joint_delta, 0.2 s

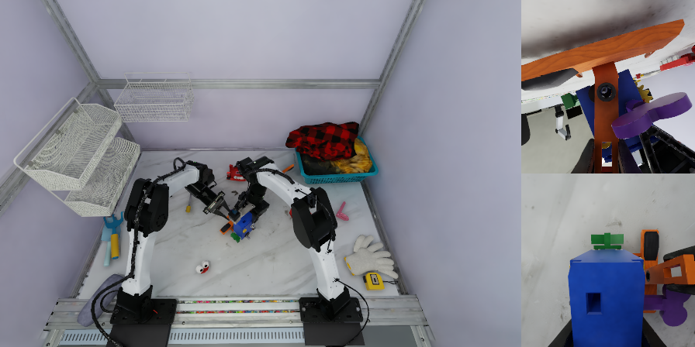R joints 34 123 106 -77 -20 -104, 298 -33 104, -26 25 -93, 68 74 1, 47. L joints -19 132 102 -84 59 -43, 306 44 96, -49 -73 -48, 70 -66 29, 20. Camera -105 -70 883, 62 -1 -79, -1 -100 1

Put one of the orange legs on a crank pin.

R500496494507501506453 L500500500500500500480
